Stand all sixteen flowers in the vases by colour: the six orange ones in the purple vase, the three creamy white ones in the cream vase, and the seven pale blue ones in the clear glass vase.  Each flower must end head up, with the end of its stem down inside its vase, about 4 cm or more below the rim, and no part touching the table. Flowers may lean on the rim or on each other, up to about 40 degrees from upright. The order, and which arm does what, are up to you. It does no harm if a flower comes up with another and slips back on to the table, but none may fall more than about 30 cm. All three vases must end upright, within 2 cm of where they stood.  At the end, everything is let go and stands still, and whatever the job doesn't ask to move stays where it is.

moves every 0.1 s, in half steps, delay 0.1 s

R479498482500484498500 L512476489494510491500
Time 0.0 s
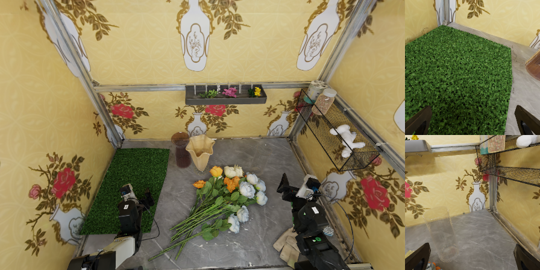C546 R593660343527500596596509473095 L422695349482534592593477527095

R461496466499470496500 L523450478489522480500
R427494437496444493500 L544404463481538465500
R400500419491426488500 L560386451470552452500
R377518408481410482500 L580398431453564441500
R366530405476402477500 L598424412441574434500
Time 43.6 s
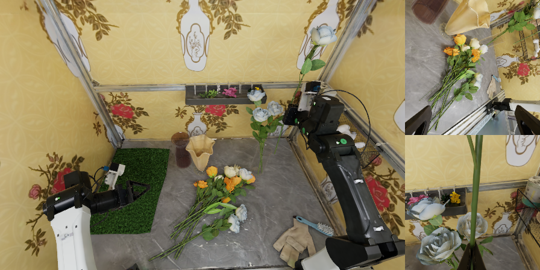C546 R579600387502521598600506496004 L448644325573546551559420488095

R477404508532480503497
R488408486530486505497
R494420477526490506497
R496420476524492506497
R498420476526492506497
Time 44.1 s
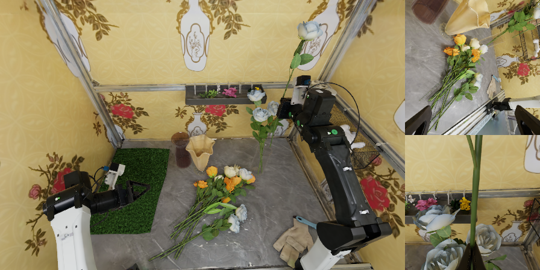C546 R575599393495519598600504504004 L448644325573546551559420488095

R496420476524492506497
R497424478524492506497
R497424478524492506497
R497426478524492506497
R497426478524492506497
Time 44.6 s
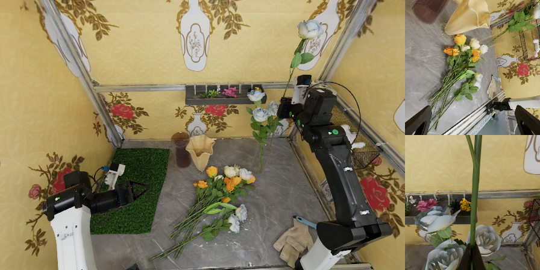C546 R575598393495518598600504504003 L448644325573546551559420488095

R499426478524492506497
R499426480524492506497
R497426478524492506497
R497426478524492506497
R497426478524492506497
R497426478524492506497
R497426478524492506497
R499426478524494506497
R499428480524494505497
R499434480522496505497
R499442480517496504497
R502446481517498504497
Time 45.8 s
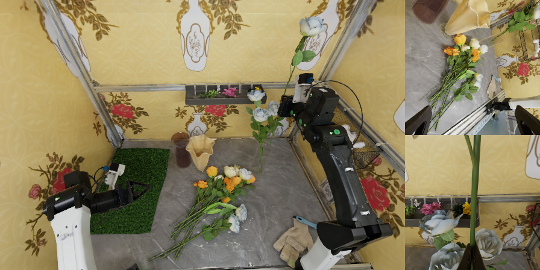C546 R575596392493515599600505507003 L448644325573546551559420488095

R502448481515498504497
R502454483515498504497
R502454481515498504497
R502454483515498504497
R502456483513498503497
R502458481513498503497
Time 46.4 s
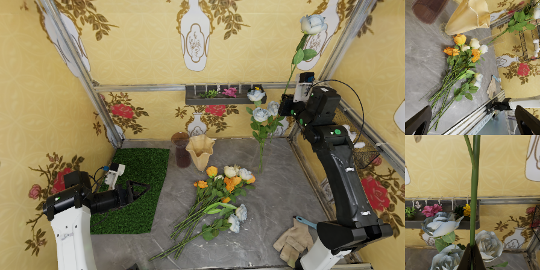C546 R575594392492514599600505507003 L448644325573546551559420488095

R502458481513500503497
R502458483513500503497
R502458483513500503497
R501484485513498503497
R499510488514498505497
R498548492515500504497
R497558497519500504497
R503546497523500509497
R510524498526500512497
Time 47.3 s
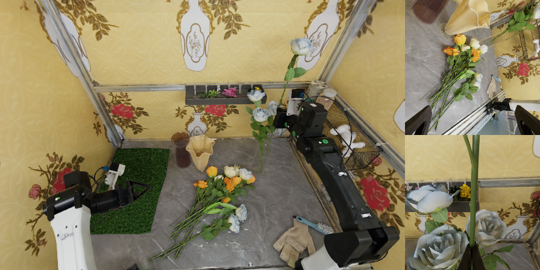C546 R575613393492520598600505507003 L448644325573546551559420488095

R515508494526500514497
R521506493525500517497
R519520491523498519497
R515536492519498520497
R511550495517498521497 L527514510501512512500
